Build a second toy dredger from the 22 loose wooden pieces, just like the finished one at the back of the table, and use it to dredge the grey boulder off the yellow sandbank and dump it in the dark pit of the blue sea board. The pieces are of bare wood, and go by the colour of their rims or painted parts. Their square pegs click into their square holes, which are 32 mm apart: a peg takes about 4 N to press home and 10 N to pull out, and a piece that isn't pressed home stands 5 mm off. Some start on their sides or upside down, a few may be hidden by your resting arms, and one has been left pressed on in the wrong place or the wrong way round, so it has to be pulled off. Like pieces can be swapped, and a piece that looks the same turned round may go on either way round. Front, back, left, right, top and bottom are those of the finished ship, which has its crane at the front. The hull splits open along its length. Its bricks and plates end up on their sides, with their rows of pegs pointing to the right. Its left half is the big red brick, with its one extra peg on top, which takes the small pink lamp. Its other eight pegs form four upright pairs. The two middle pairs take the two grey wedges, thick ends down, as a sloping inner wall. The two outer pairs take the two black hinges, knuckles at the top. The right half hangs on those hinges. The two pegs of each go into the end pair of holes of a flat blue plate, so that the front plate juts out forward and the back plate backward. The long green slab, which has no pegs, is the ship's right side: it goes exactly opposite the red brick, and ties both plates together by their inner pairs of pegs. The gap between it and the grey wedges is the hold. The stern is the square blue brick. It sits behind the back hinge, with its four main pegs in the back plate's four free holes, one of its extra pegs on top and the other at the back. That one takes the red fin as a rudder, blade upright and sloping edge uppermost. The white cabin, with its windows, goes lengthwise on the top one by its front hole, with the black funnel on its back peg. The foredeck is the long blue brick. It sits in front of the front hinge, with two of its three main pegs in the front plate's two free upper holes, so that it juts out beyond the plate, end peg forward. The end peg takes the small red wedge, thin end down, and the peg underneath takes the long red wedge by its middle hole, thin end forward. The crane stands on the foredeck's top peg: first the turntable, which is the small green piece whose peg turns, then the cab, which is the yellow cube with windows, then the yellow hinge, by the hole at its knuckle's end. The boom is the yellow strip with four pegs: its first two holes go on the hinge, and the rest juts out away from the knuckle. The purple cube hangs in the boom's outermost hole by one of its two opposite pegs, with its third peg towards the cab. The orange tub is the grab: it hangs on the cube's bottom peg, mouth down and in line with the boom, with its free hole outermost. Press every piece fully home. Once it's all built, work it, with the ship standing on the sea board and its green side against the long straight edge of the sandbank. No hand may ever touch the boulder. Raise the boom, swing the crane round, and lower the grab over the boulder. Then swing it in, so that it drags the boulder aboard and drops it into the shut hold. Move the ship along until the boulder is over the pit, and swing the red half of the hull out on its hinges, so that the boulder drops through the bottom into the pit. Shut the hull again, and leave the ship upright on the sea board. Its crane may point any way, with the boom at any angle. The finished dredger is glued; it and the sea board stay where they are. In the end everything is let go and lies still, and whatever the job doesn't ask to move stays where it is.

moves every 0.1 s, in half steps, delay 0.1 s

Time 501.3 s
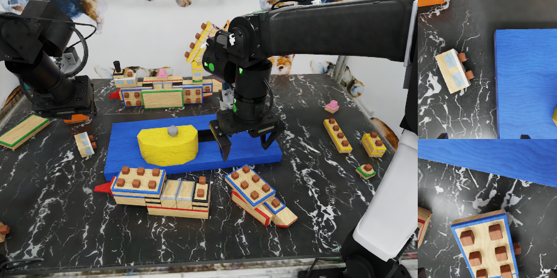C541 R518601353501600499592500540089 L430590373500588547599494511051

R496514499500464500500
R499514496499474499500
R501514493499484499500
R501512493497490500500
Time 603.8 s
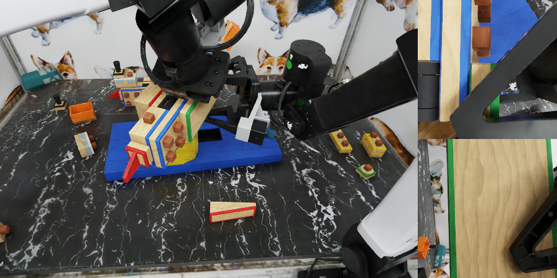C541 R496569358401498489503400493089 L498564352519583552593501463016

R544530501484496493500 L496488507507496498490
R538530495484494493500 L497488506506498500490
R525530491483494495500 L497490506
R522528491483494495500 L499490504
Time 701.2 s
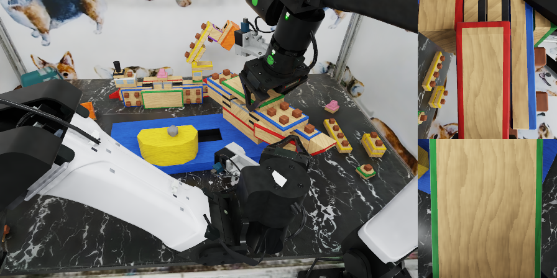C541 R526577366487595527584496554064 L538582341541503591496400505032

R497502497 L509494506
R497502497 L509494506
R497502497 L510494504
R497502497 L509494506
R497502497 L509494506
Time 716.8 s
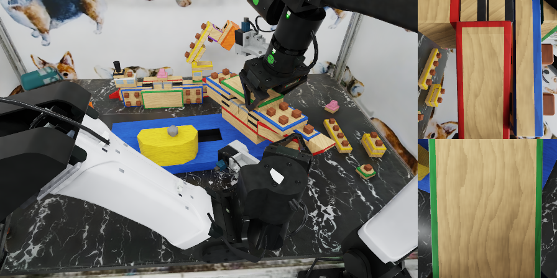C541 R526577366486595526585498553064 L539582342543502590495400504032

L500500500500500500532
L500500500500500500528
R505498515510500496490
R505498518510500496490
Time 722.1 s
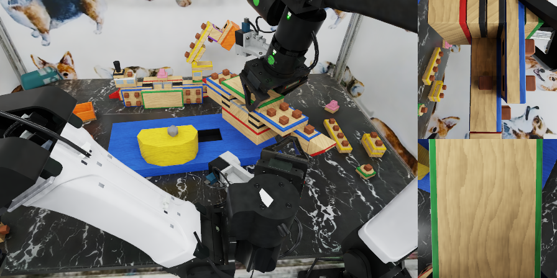C541 R526577365486595526584498554064 L535582335542501591495400504063

L492376453506508511492
L492358459510510518492
L495384476515510537491
L500422486516512552495
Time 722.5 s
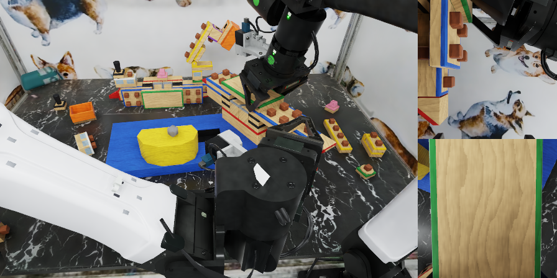C541 R526577365486595526584498554064 L534559327548499588495400501054

L505472489517514563493
L511502488517516569495
L511524486515518568500
L508530486514518566500
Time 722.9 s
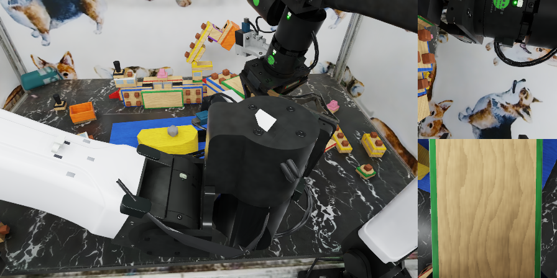C541 R526577365486595526584498554064 L534555325554508584526404492048

L505536486514516563500
L503536486512516562500
L500542483511516561500
L495548482510516559500
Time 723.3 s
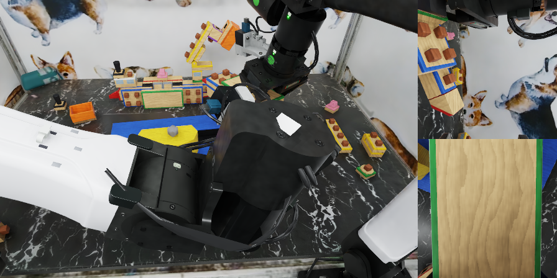C541 R526577365486595526584498554064 L534561323557519580548414486048

L491552480510516559500
L487556482510516559500
L483560483508516558500
L480564483508514558500
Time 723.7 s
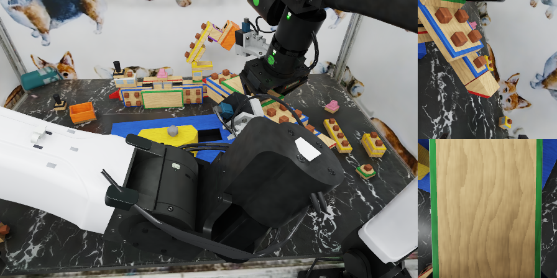C541 R526577365486595526584498554064 L532571320556533576569431479048

L476570485508514558500
L473576485508514561500
L470584488508514561500
L466596489508514564500
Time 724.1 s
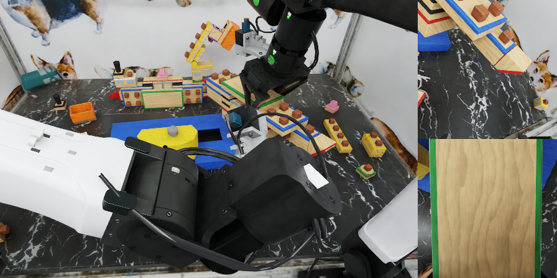C541 R526577365486595526584498554064 L528579318552544573582450472048

L462608491507514565500
L456620494507514568500
L465598496507510554500
L465596499507508551500
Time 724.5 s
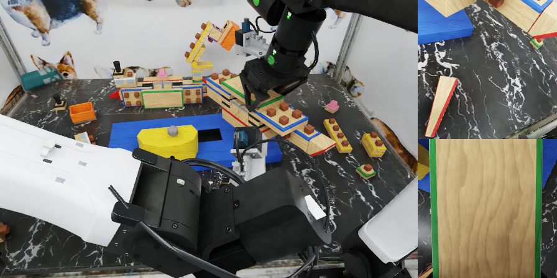C541 R526577365486595526584498554064 L522591316544555570590472466048

L468592502507508548500
L466594503505508547500
L469592509505506541500
L476580513505504532500
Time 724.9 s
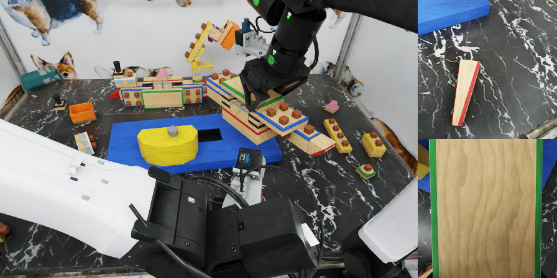C541 R526577365486595526584498554064 L518602316536562569592489461048

L482568516506504525500
L486560517505502521500
L490550519505502515500
L493544519504500513500
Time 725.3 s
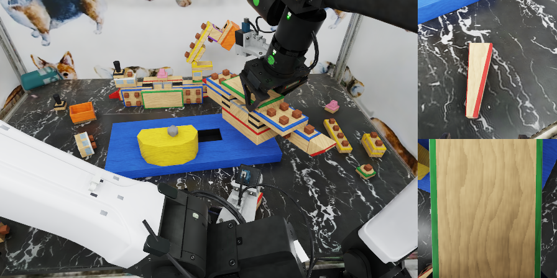C541 R526577365486595526584498554064 L516608316534564569591495459048

L493542519504500513500
L493540519504498513500
L492540517504498513500
L492542517504498513500
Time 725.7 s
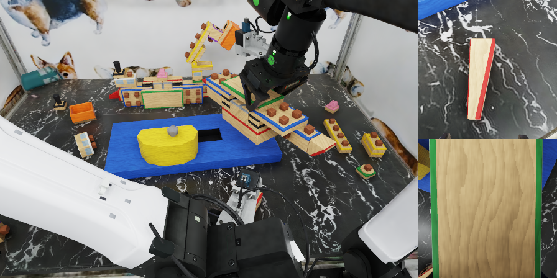C541 R526577365486595526584498554064 L516611317533565568591497459048

L490536516504498513500
L492532514504498513500
L492526514504498510500
L492524514504498510500
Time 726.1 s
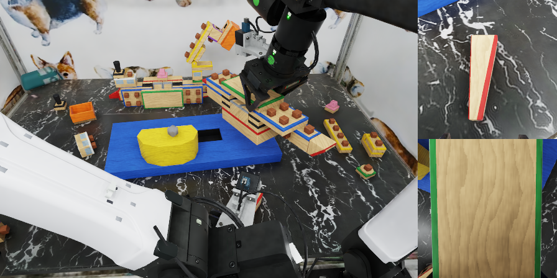C541 R526577365486595526584498554064 L516612317533565568591498458048

L492524514504498510500
L492524514504498510500
L492524514504498510500
L493524513504498510500
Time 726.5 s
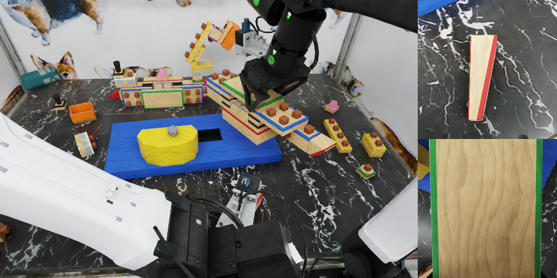C541 R526577365486595526584498554064 L516612317533565568591498458048

L493522513504498510500
L492522514504498510500
L492522514504498510500
L492522514503496508500
L490522513503496508500
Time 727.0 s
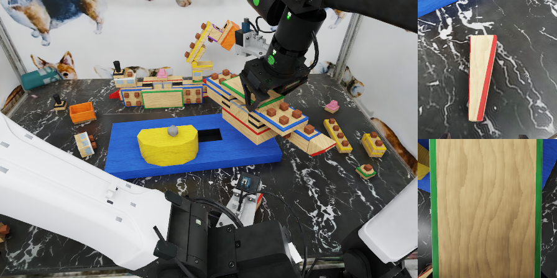C541 R526577365486595526584498554064 L516613317533565568591499458048

L492522511503496508500
L492522511504496510500
L492522511504496510500
L490522513504496510500
L492522511504498510500
L492522511504498510500
L490522513504496510500
L490522513503496508500
L492522511503496508500
L492522511504496510500
L490522513504496510500
L490522513504496510500
L492522511504496510500
L490522513504496510500
L492522514504496510500
L492522511504498510500
L492522511504496510500
L490522513504496510500
L492522511503496508500
L492522511504496510500
L493522513504496510500
L490522513504496510500
L493522513504496510500
L490522513504496510500
L490522513504496510500
L492522511504496510500
L490522513504496510500
L492522514504496510500
L492522514504496510500
L492522511504496510500
L492522511503496508500
L492522514504496510500
L492522514504496510500
L492522511504496510500
L492522511503496508500
L492522511504496510500
L493522513504496510500
L492522514504496510500
L492522511504498510500
L492522511504496510500
L492522514503496508500
L493522513503496508500
L492522511504496510500
L492520511503496508500
L492520514504496510500
L493520513504496510500
L493520513504496510500
L492520511503496508500
L492520511503496508500
L492520511504496510500
L492520511504496510500
L492520511504496510500
L493520513504496510500
L492520511504496510500
L493516513503496508500
L495508511503496506500
L496506513504496504500
